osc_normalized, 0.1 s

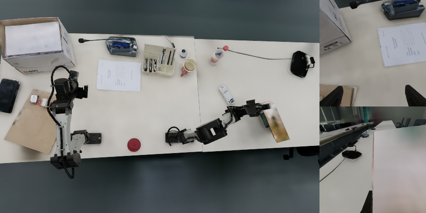R 187 -784 242, 22 -97 -12, -97 -21 -8, 5. L 296 312 225, 63 -10 -77, -17 -99 0, 94. Camera 9 8 1331, 15 -14 -98, -1 -99 14

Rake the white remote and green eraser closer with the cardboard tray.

[-0.033, 0.086, 0.001, 0.008, 0.000, 0.001, 1.00, 0.000, 0.000, 0.000, 0.000, 0.000, 0.000, -1.00]
